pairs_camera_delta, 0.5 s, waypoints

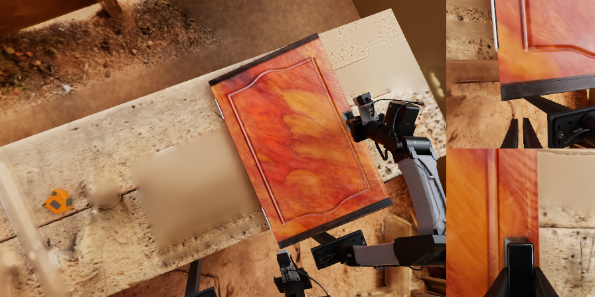R 450 -96 846, -14 -38 91, 93 -37 -1, 27. L 223 373 818, 11 -46 88, 91 -32 -27, 7. Camera 917, 6 -4 -100

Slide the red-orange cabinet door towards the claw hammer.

R: position x=-1 y=+0 z=+2 rotation rx=-0.1 ry=-0.1 rz=+0.0 grip=-27 | L: position x=+38 y=-10 z=+45 rotation rx=+2.7 ry=+0.5 rz=-2.0 grip=-1
